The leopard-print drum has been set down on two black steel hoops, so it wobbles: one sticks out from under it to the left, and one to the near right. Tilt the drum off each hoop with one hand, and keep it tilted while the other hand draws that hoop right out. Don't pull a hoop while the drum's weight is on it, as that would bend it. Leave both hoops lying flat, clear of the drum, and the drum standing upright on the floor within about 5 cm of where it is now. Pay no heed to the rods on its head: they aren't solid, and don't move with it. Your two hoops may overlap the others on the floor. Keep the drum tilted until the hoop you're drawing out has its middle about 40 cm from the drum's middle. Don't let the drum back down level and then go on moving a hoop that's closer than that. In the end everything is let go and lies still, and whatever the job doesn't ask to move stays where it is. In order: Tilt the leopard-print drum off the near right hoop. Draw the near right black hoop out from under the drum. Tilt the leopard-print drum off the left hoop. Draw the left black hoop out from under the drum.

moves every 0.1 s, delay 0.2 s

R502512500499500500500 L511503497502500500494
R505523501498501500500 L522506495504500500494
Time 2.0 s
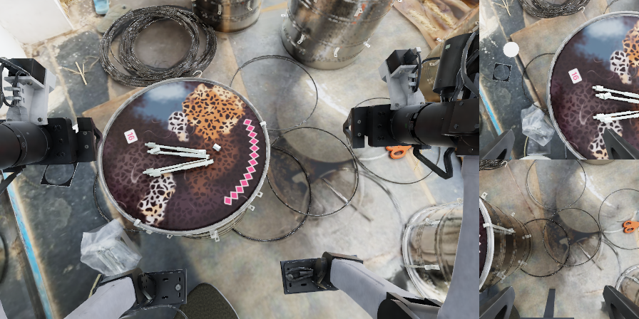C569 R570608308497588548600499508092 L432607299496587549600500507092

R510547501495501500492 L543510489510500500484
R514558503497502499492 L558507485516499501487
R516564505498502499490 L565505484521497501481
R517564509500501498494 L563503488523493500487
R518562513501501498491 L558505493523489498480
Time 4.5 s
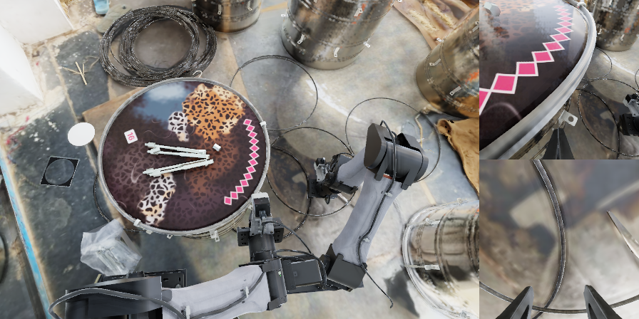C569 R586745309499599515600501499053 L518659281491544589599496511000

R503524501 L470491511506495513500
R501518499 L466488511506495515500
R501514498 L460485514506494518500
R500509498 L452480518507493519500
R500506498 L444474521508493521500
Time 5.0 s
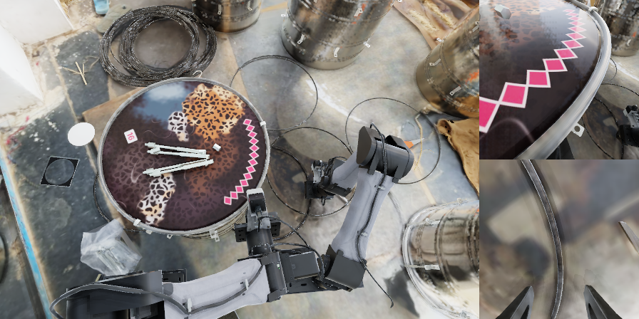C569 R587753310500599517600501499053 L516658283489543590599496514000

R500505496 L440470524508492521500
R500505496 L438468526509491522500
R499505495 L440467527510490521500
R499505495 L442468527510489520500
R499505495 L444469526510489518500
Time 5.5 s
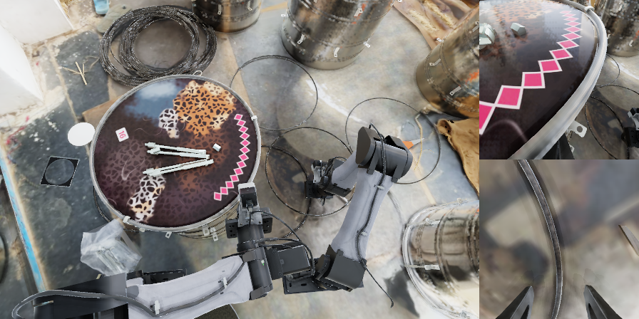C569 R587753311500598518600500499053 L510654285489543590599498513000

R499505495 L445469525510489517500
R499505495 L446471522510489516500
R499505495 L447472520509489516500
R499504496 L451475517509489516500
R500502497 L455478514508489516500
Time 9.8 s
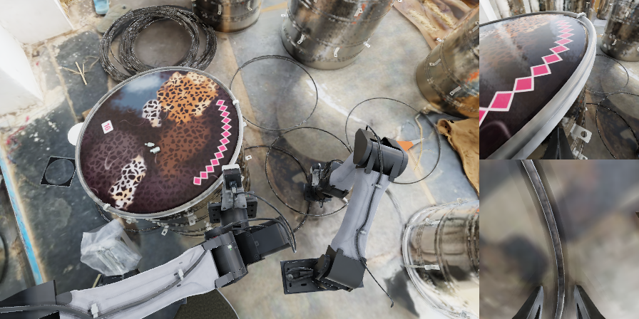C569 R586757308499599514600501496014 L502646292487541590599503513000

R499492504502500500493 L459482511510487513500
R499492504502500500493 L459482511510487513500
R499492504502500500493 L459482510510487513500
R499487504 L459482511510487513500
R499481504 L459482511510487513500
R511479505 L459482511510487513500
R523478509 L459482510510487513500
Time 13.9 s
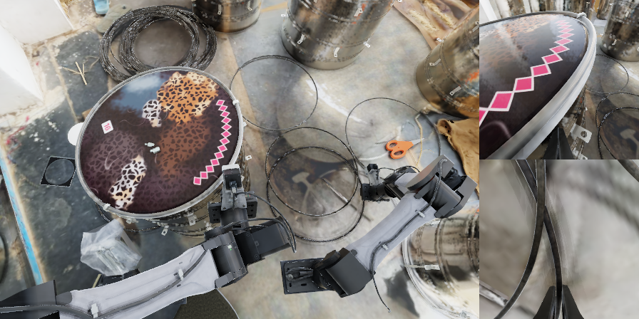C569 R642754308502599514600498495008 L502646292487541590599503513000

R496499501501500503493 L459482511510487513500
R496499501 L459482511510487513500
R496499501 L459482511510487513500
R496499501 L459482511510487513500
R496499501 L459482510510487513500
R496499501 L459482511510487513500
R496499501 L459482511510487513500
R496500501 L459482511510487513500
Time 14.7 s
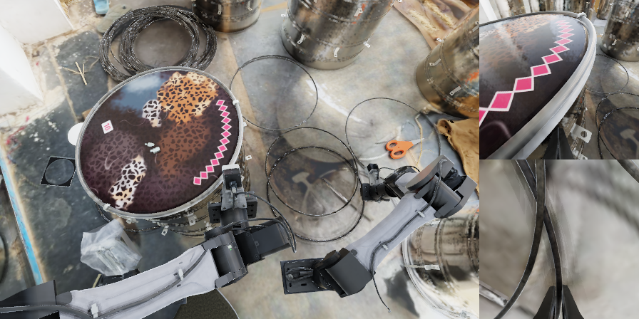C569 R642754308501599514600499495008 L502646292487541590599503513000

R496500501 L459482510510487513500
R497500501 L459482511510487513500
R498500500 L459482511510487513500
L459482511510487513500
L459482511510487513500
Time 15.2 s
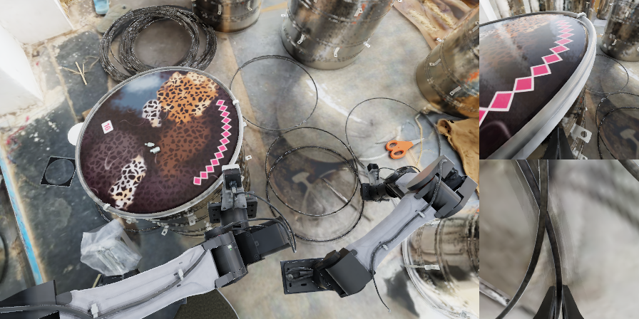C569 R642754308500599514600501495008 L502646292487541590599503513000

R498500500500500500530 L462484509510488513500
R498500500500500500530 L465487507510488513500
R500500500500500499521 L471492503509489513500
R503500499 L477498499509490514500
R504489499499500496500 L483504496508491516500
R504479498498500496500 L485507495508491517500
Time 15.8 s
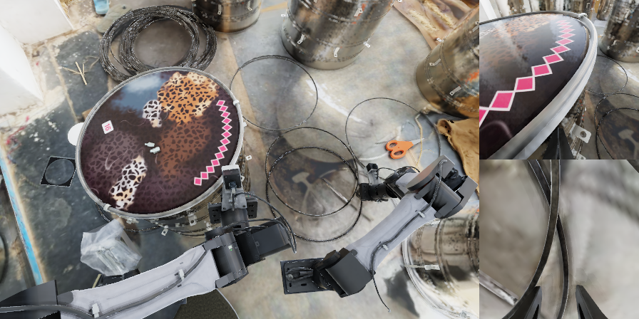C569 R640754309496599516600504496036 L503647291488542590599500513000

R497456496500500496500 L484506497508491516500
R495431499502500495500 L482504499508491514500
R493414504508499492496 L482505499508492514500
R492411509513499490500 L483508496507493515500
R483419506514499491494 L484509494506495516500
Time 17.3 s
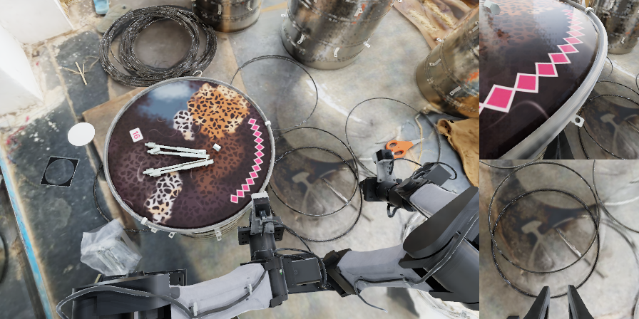C569 R606684301496588548600503503018 L520654281494542591600496509000

R456439491510500500500 L441442501495501508508
R455441490510500500495 L415472506491498511508
R454443488509500501500 L404491510488496511500
R454444487510501501500 L401503510487496512509
R455442488511501500500 L406505508486497510507
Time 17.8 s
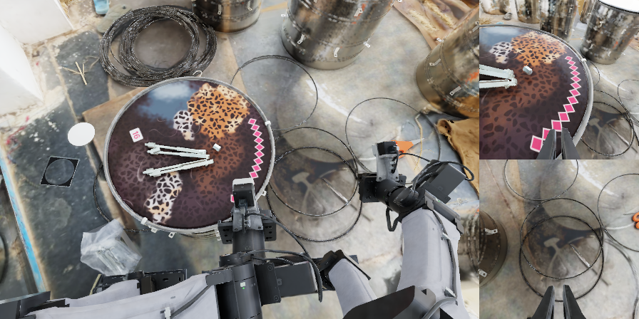C569 R588658298493579561600502508009 L503630282497546589599488509010

R453442488513502499500 L410506506486499509509
R452445487514503499500 L413506505485500508506
R451453484513503499492 L417507505485502507509
R454458483512504499492 L423508505484505506507
R456463483512504500500 L431508506484508504510
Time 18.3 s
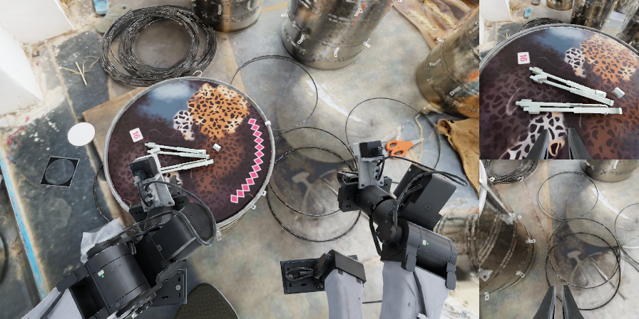C569 R562638292482569570598504520000 L462629287483558579596491527024

R459466485513507501500 L439505509486512502506
R461470488516510502500 L445502514488516499509
R463470493519514505500 L446494520491517498506
R463472499521518508500 L444489526494517497510
R458473503521519511500 L441488528497515498507
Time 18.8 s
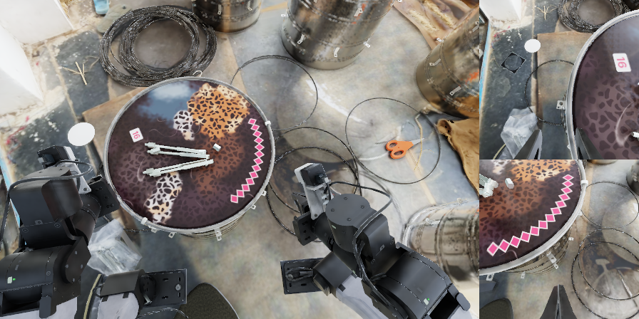C569 R532633276463568563587502549000 L425635286473576558590499543039

R452471503522517514500 L439498526497512499510
R445468500521513518500 L436509523496509500507
R436464497521508523500 L441525520496507500500
R429463493519505525500 L444538518496505500500
R425463490518502526500 L455552514497504500500
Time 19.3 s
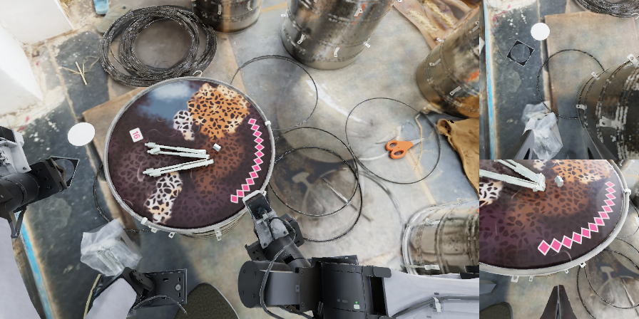C569 R512636268467563570586490550000 L398643292482587546591498541052

R422463487517500526500 L461558514498502501500
R421463485516498526500 L466565512498501501500
R420463483516497524500 L469573509496500500500
R424475484515497523500 L467576507495499500500
R428486486515497522500 L465576505495498501500
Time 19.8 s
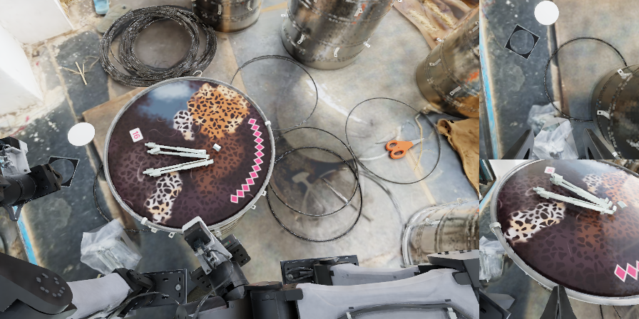C569 R487637260456554572582492557000 L385667294486591538591497541052

R450507496512502520500 L465576504495498501500
R468521504510506519500 L465576504495497501500
R487524510508509517500 L466574506496498502500
R494521512507510516500 L466571509497498504500
R496505512507510517500 L473568508499499505500
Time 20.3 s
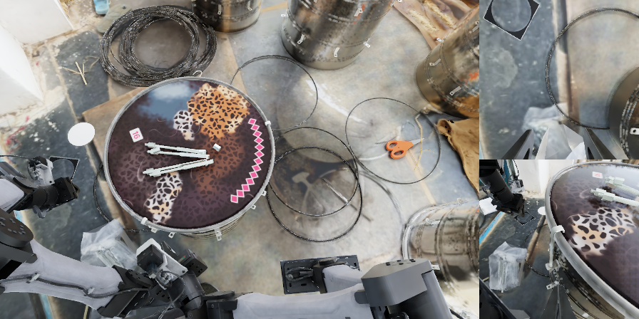C569 R466653255447546571577491564000 L376705294493596526589495545052

R496494511507510518500 L478566506500499505500
R500485518507512516500 L483561504501500504500
R503481524507514515500 L485557505502500504500
R508479529508517512500 L486550505503500504500
R511479530509518511500 L489546504502500504500
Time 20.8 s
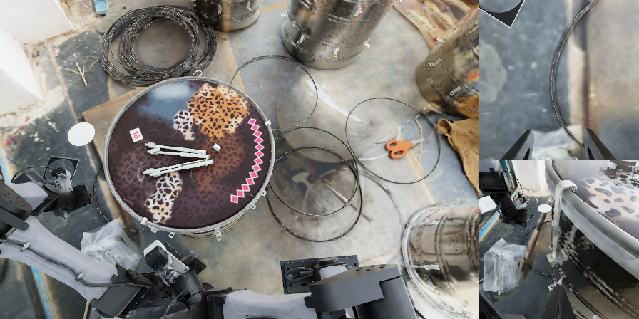C569 R465660256446544572579495562000 L371733294492597523589497546052

R514477530510518510500 L491540503502500503500
R516474530511517509500 L492537502
R519471532512518508500 L493530501
R521468533513518508500 L494526500
R525463538513519508500 L495519499
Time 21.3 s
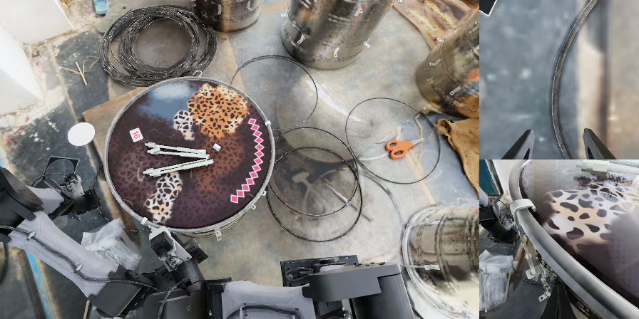C569 R467659263453541578584494554000 L370749296489596524589498546052

R529458546514521507500 L496516498
R532453552514522508500 L497511497
R535449557515524508500 L498508497
R536445561515525509500 L499507496
R537443564515526510500 L499507496
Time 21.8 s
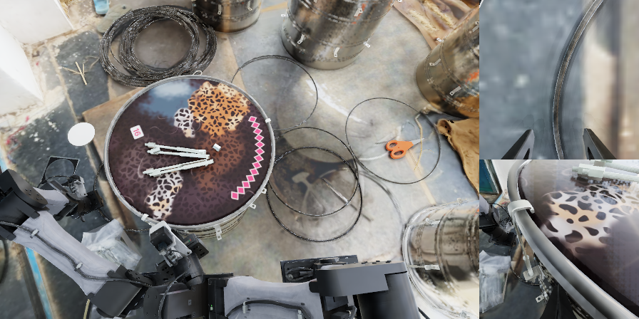C569 R467657266452543577583493555000 L369753296488596525589499546052

R538442565516526510500 L499507496
R541439569517528510500 L499507496
R543437572518530511500 L500507496
R545436574518531511500 L500507496
R546437573519533511500 L500507495
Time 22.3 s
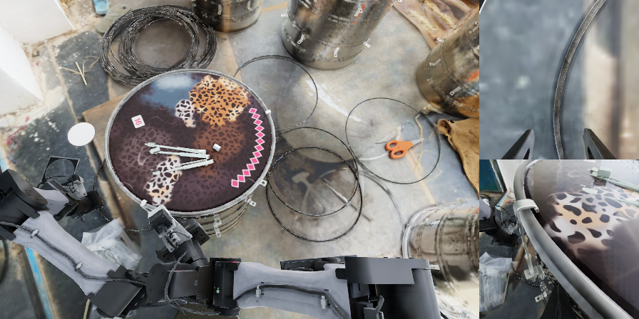C569 R467653272448546572580495560000 L369753297488596526589499546052

R547437572519534511500 L500507495
R547441567519534510500 L500507495
R546444563518534510500 L500507495
R544448557518533510500 L500507495
R543452553517532510500 L501506496
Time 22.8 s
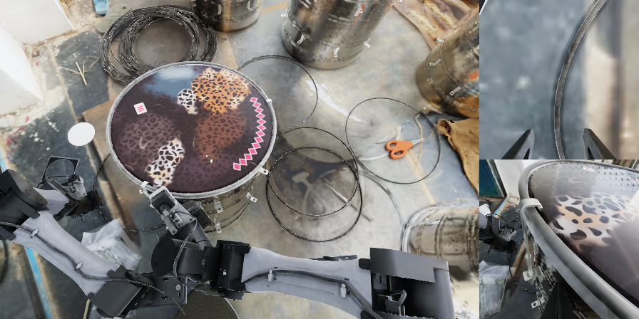C569 R468647280448544573580496559000 L368753296488596526589499546052

R542454550517532509500 L502504497
R542454549517532509500 L502502499
R542454549517532509500
R542454549517532510500
R542454549517532510500
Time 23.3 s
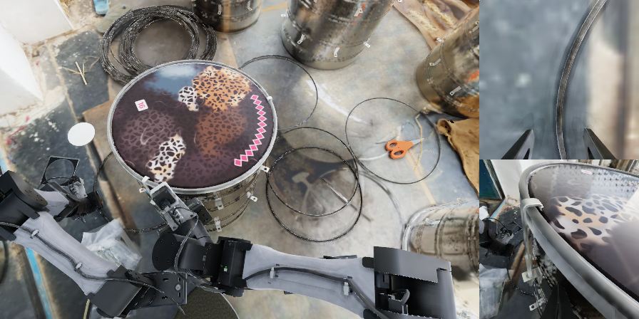C569 R468647281448544573581496559000 L368754295488596525589499546052

R542454549517532509500
R542454549517532509500
R542454549517532510500 L501504499
R542454549517532510500 L501506499
R542454549517532510500 L502508500
R542454549517532510500 L502508500
R542454549517532509500 L501508500
R542454549517532510500 L500508501
R542454549517532509500 L499508502
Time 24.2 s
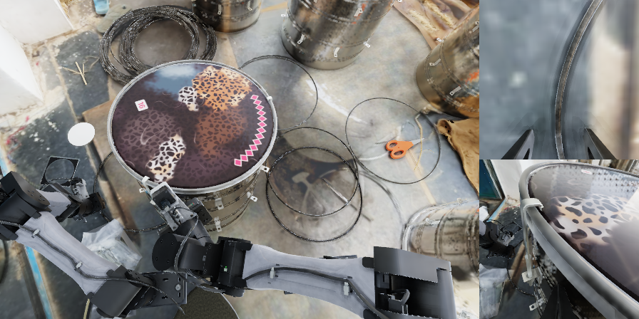C569 R468647281448544573581496559000 L369757295489596524589498546052

R542454549517532510500 L500510501
R542454549517532509500 L503513499
R542454549517532509500 L506516497
R542454549517532509500 L500500500500500500500
R542454549517532510500 L500500500
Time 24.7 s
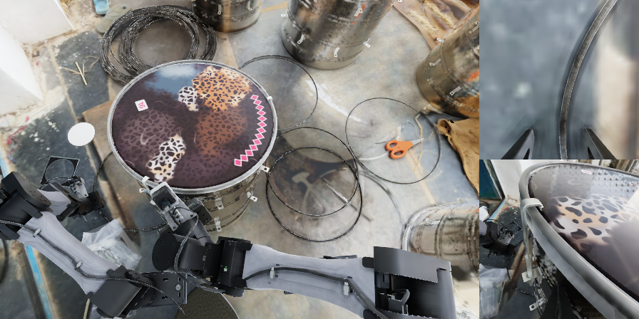C569 R468647281448544573581496559000 L366758297486596526589500546052

R542454549517532510500 L502501499
R542454549517532510500 L502501499
R542454549517532509500 L502501498500500500460
R542454549517532509500 L503501498499500499460
R542454549517532510500 L503501498500500499466
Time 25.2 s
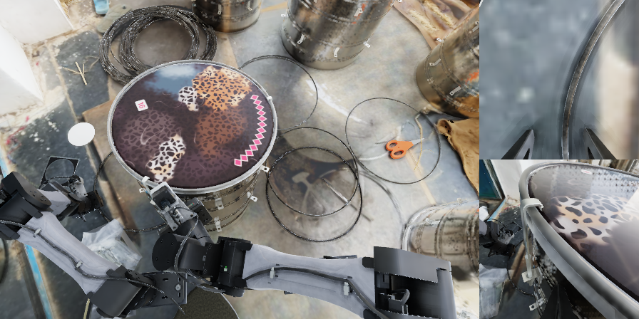C569 R468647281448544573581496559000 L366758298486595527589500546033

R542454549517532510500 L502501498499500500487
R542454549517532509500 L502501498499500500491
R542454549517532510500 L502501498499500500491
R542454549517532510500 L502501498500500499491
R542454549517532509500 L502495498
R542454549517532509500 L502490498
R542454549517532509500 L493487497499497500491
R542454549517532509500 L484484496499495500491
R542454549517532510500 L469484495500490500491
R542454549517532510500 L454484495500486500491
R542454549517532510500 L454485496501485500491
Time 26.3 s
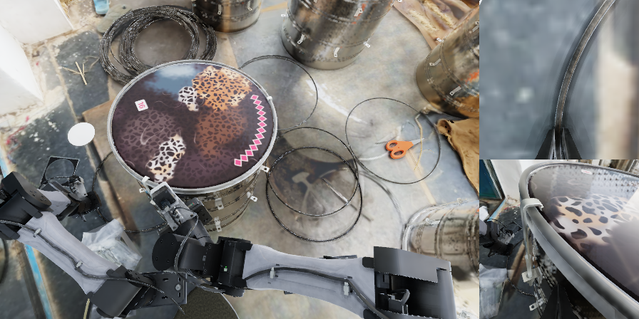C569 R468647281448544573581496559000 L365757297487596526588500547009

R542454549517532509500 L453489496501483500491
R542454549517532509500 L460495496501483498491
R542454549517532509500 L473500498501486497491
R542454549517532510500 L470498498502484497491
R542454549517532510500 L465496498502483497491
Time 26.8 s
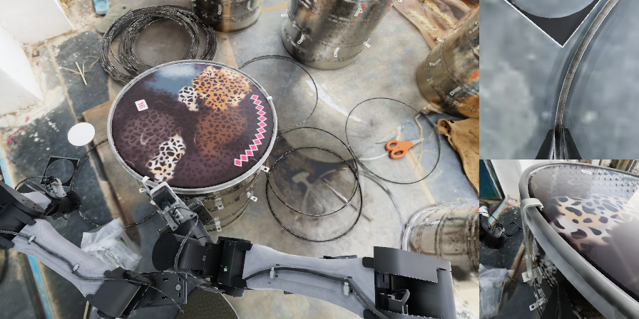C569 R468647281448544573581496559000 L347755295480596522581503559009

R542454549517532510500 L466494500502484498491
R542454549517532509500 L466493499502483499491
R542454549517532509500 L472494498502484498491
R542454549517532510500 L477497500502486498491
R542454549517532510500 L481498500503487498491
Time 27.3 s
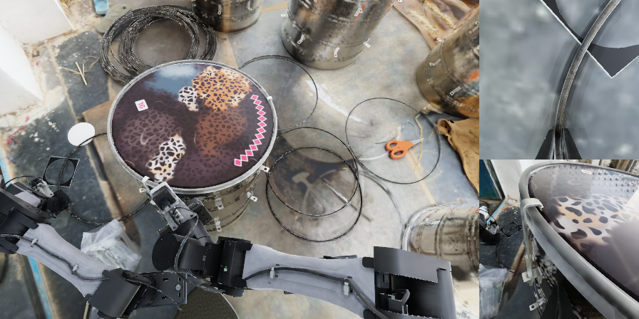C569 R468647281448544573581496559000 L335756295478596519572503569009

R542454549517532510500 L483496499503488498491
R542454549517532510500 L483495499502489499491
R542454549517532509500 L484495499502489499491
R542454549517532510500 L485496499502490499491
R542454549517532510500 L486496499503490499491
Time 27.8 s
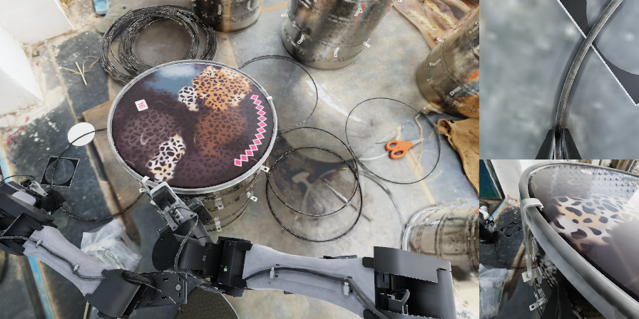C569 R468647281448544573581496559000 L330757295477596517567503574009

R542454549517532510500 L486497498503490499491
R542454549517532510500 L489497497503491499491
R542454549517532509500 L492497497503492499491
R542454549517532509500 L495497498503493499491
R542454549517532510500 L495497498503494499491
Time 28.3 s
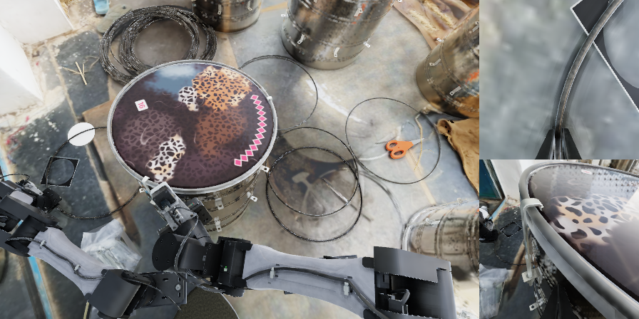C569 R468647281448544573581496559000 L327757295476596516564503577009

R542454549517532510500 L495497498503494499491
R542454549517532510500 L495497498503494499491
R542454549517532509500 L495497499502494499491
R542454549517532510500 L495497499503494499491
R542454549517532509500 L496497499502494499491
R542454549517532509500 L497497499502495499491
R542454549517532510500 L497497499502496499491
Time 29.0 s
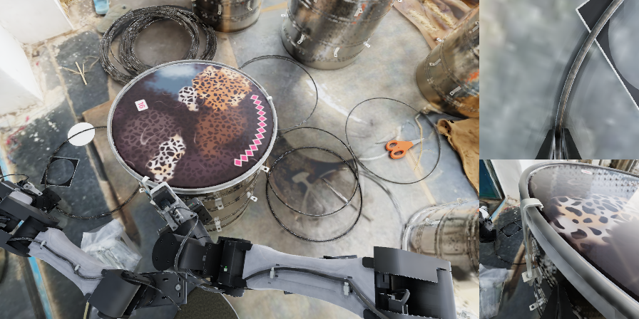C569 R468647281448544573581496559000 L326757295476596516562503578009

R542454549517532510500 L497497499502496499491
R542454549517532510500 L497497500502496500491
R542454549517532509500 L497497500502496500491
R542454549517532509500 L497497500502496500491
R542454549517532510500 L497497499502496499491
R542454549517532510500 L497497500502496500491
R542454549517532510500 L497497500502497500491
R542454549517532509500 L497497500502497500491
R542454549517532510500 L497497500502498500491
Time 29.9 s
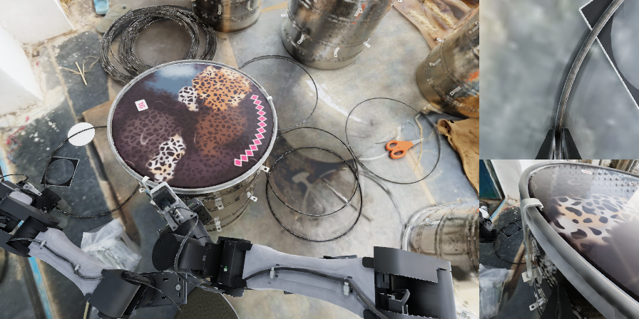C569 R468647281448544573581496559000 L326757295476596515561502579009

R542454549517532510500 L497497500502498500491
R542454549517532510500 L497497500502498500491
R542454549517532510500 L497497500502498500491
R542454549517532510500 L497497500502498500491
R542454549517532510500 L497497500
R542454549517532509500 L498497501
R542454549517532510500 L499497503
R542454549517532510500 L500497505
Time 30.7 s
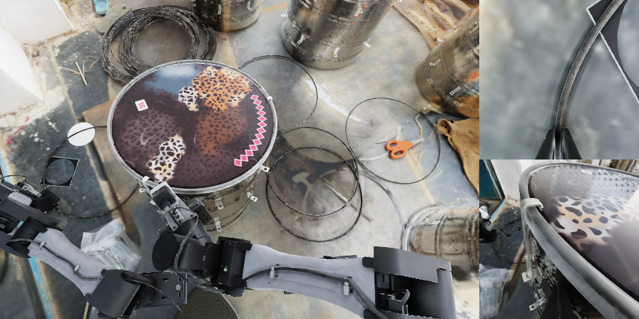C569 R468647281448544573581496559000 L325757294476596515559502581009

R542454549517532510500 L500497506
R542454549517532510500 L500497505
R542456546517532509500 L500497506501501500533
R541458543517532509500 L500497506501501500533
R539464535517532509500 L501497506501502500524
R537469528517531509500 L501497506501503500500
R535475520518531508500 L502487506500504501500
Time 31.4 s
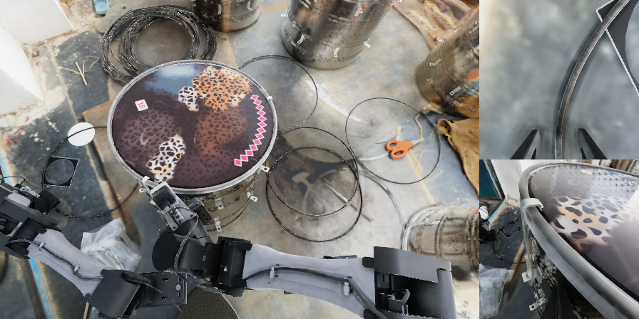C569 R468647281448544573581496559000 L325757293476596515557501582041

R533481516518531508500 L502476505500504501500
R533485516519532509500 L506452503500504501506
R534484520520534510500 L506429503500505502506
R536480527521536511500 L502408505504510506517
R538475534523538513500 L495395510508516511514
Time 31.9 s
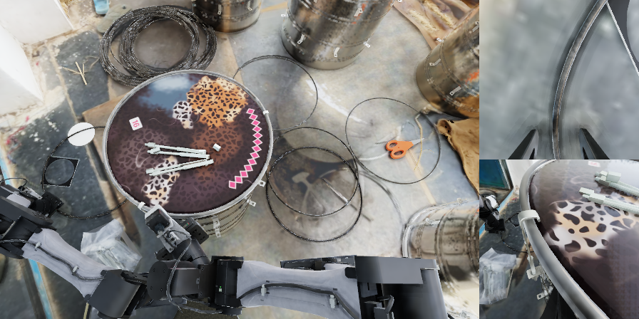C569 R465655267445549568575494566000 L333754289483598512556499583046

R539470541525540514500 L498398508510520513518
R538473538524538512500 L505408504509522512512
R535477533522534510500 L512422501507522510515
R532481528520529508500 L515431501506521509509
R527482523518524507500 L514439503505520509511
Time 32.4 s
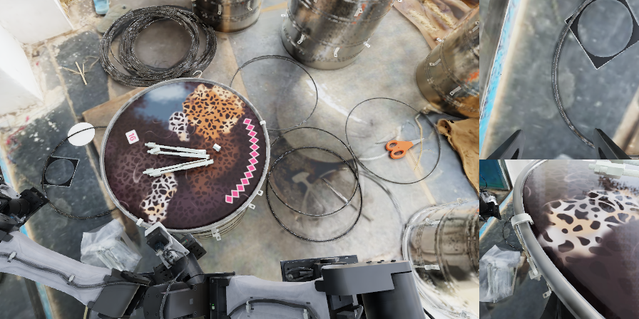C569 R465658263448544574581496559000 L337721287479595522566497575075

R522483519515519507500 L513443503505518508507
R517484514512515506500 L509450504504516508508
R512485509509511507500 L509456504504515507500
R507487503507508507500 L508465504503513505500
R502488497505505508500 L509472504502511504500
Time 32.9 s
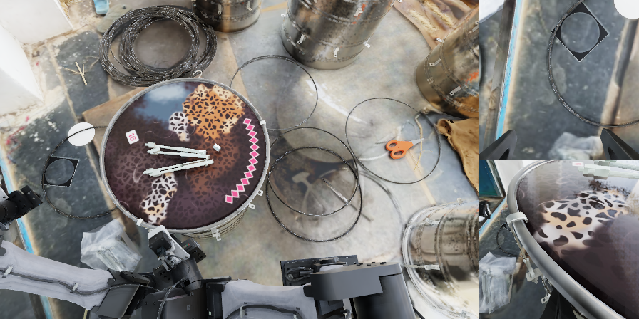C569 R466658263451541577583496555000 L341705285477592530576497565090

R501470491505505508500 L508479504501510503500
R500451483505506508500 L508483504500508502500
R509428484503508507522 L506485504500508502500
R521409491501510508522 L506485504500507502500
R541410506499513505540 L505484504500507503500
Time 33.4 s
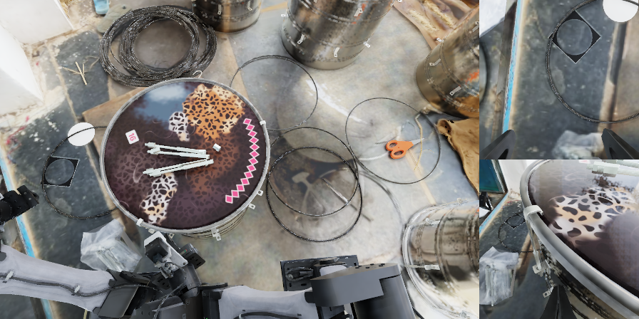C569 R463654257450544575582495557007 L342702285477592532578497562090

R554423516497514501531 L505484504500507503500
R556442519497513497540 L505485504500507503500
R553455518497511496525 L505484504500506503500
R544462517498510497525 L504484504500506503500
R537464516499509500514 L504484505501506503500
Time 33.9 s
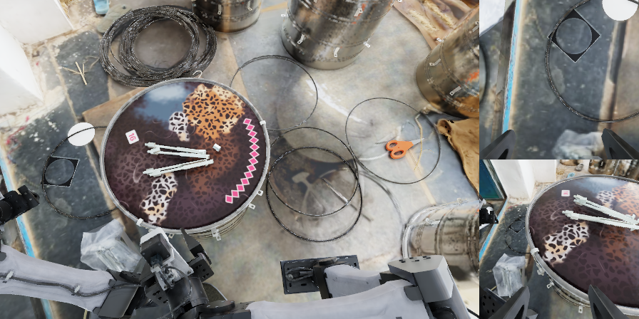C569 R476629257457552574586499550073 L342702285477592532578497562090

R528468513501507503512 L503483505501506503500
R521471512502506505506 L504483505501506503500
R514475510504505506500 L504483505501506503500
R507476509505505508500 L503483505501506503500
R504476509506505509500 L503483505500506503500
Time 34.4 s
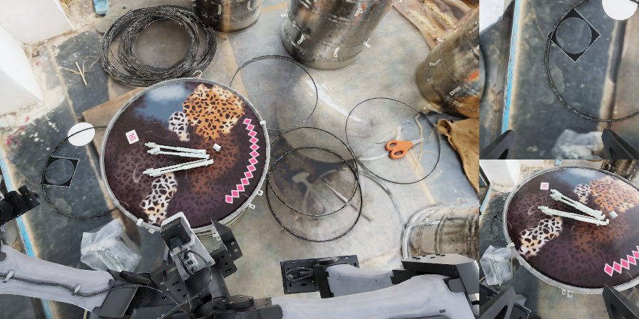C569 R485624259465560572588495547092 L342702285478592532578497562090

R502476509506505510500 L503483505500506503500
R501476508506505511500 L503483505501506503500
R500476508506504511500 L503483505501506503500
R500477508506504511500 L503483505500506503500
R500476509506504511500 L503483505500506503500
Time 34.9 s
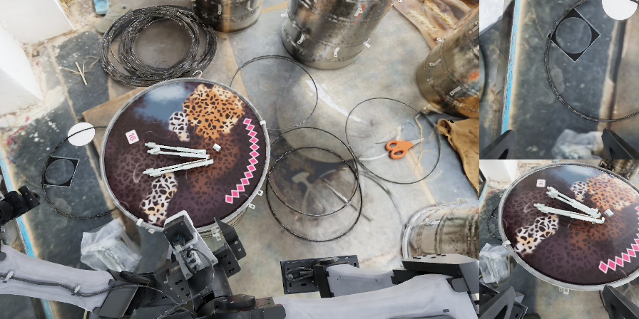C569 R486624259467561572588494546092 L342702285478592532578497562090

R500476509507504511500 L503483505500506503500
R500476509507504511500 L503483505500506503500
R500476509507504511500 L503483505501506503500
R500476509507504511500 L503485505501506503500
R500476509507504511500 L503491504500505502500
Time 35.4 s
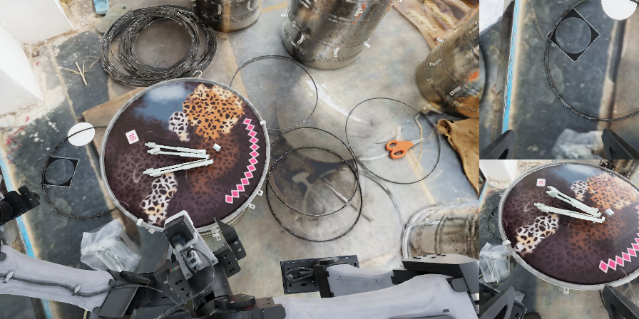C569 R486624259467562571588494547092 L342700285477592533579498561090

R500476509507504511500 L505497503500504500500
R501478509507504510500 L506500502500503499500
R499481508507504508500 L506499502
R498486507506504506500 L505499502
R497490506506504505500 L505499503
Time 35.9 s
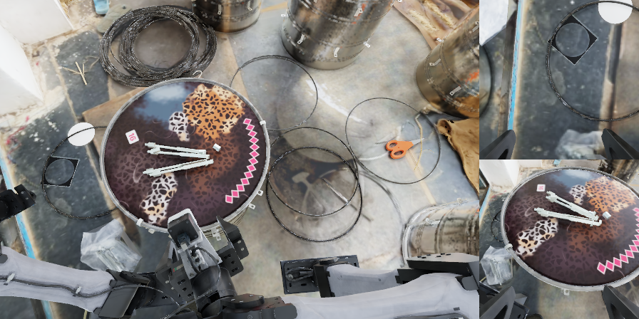C569 R487621260464559572589498546092 L342698285476591534580499559090

R497490506505503505500 L505499502
R497490506505503504500 L504499502
R497491505505503504500 L505499503
R497491505505503504500 L504499503
R497491505505503504500 L504499502
R497491505505503504500 L504499502
R497491505505503504500 L504499503
R497492505505502504500 L504499502
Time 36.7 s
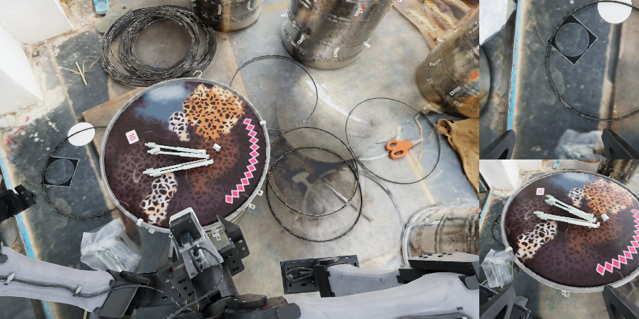C569 R487620260464558573589498545092 L342698285476591534580499559090

R497494503503501503500 L504499502
R497497501 L504499503
R499499501 L504499503
R499499500 L504499503
L504499502
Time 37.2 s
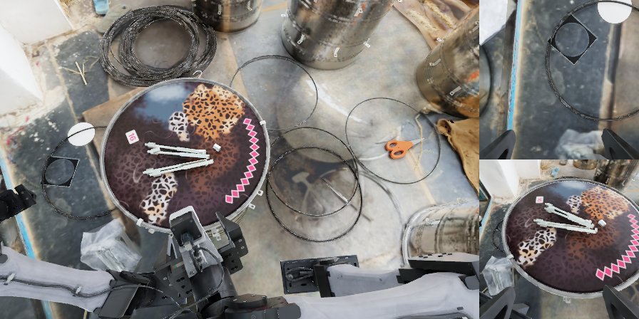C569 R487618261464555575590500543092 L342698285476591534580499559090

L504499503
L504499502
L504499502
L504499502
L504499502
L504499502
L503499502
L502498501
L500498501
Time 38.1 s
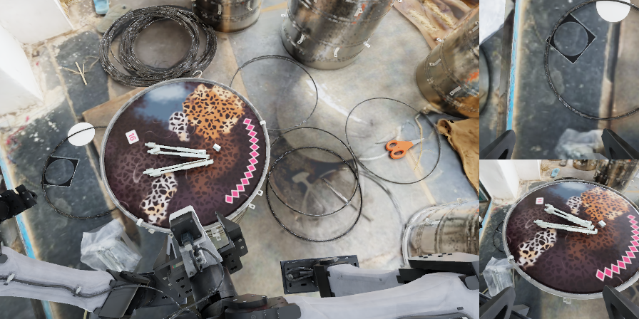C569 R486618261464554576590500543092 L343698285477591534581498558090

L500498501
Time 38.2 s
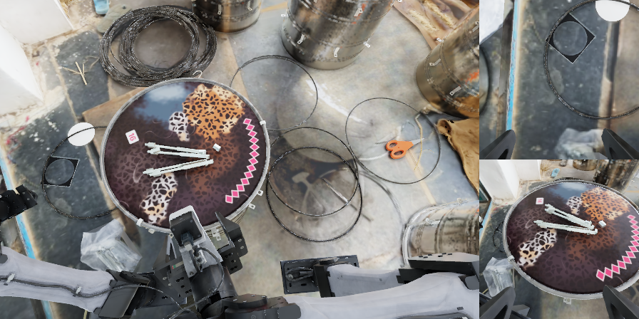C569 R486618261464554576590500543092 L343698285477591534581498558090

done
